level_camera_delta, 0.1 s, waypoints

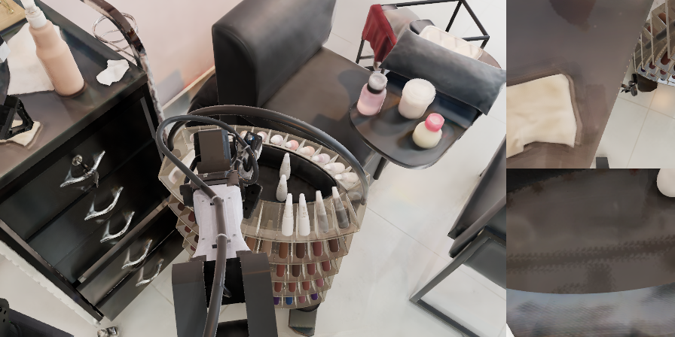R -25 752 428, 20 84 50, 91 3 -42, 13. L -396 526 435, 15 89 43, 95 0 -33, 92. Camera 1522, 0 84 54, 100 0 0

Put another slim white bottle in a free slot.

R498503505501499497495 L500500500
